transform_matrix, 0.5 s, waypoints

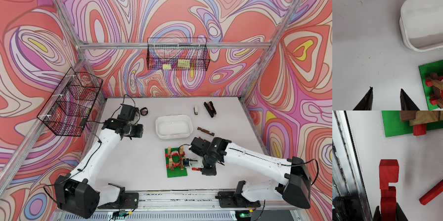R 123 -132 120, 0 0 -100, 100 -8 0, 15. L 295 212 204, 44 -17 -88, -15 -98 12, 33. Camera -121 64 885, 64 0 -77, -1 -100 0
right matrix: 0.078 0.997 -0.003 0.123 0.997 -0.078 0.002 -0.132 0.002 -0.004 -1.000 0.120; gripper: 0.015
left matrix: 0.886 -0.153 0.438 0.295 -0.084 -0.981 -0.173 0.212 0.456 0.116 -0.882 0.204; gripper: 0.033

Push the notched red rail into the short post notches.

right matrix: -0.077 0.997 -0.002 0.125 0.997 0.077 0.009 -0.024 0.009 -0.002 -1.000 0.122; gripper: 0.000
left gripper: 0.034
